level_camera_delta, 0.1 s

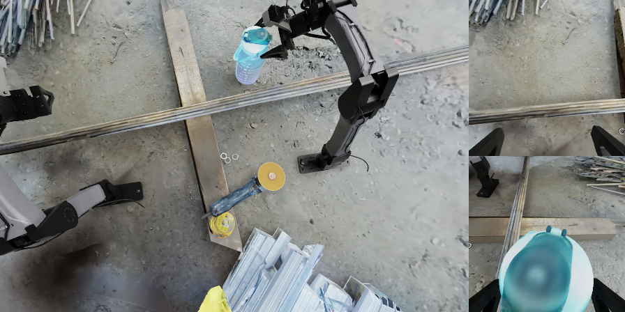R 115 721 409, -86 48 -17, -20 -1 98, 92. L -485 633 190, -7 87 48, 98 -2 17, 92. Camera 972, 5 100 8, 100 -5 0

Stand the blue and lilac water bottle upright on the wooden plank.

R489496499502501500500
